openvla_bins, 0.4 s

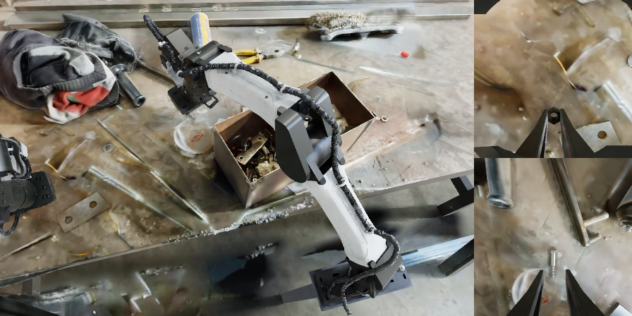R -129 -144 801, -29 13 95, 76 -56 31, 31. L -439 74 680, -22 4 97, 93 -31 22, 19. Camera 700, 4 -45 -89

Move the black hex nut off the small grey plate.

128 128 128 128 128 128 84 124 129 136 128 128 130 39
